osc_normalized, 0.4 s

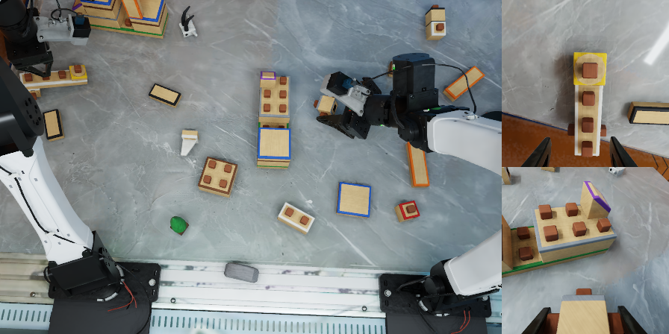R 355 -105 58, 36 73 -58, 93 -31 18, 54. L 415 471 87, 0 9 -100, -94 -34 -3, 52. Camera -30 42 792, 32 0 -95, 4 -100 1

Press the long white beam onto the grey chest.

[0.000, 0.000, 0.000, 0.000, 0.000, 0.000, 0.72, 0.003, -0.001, 0.000, 0.003, 0.002, 0.002, -0.10]
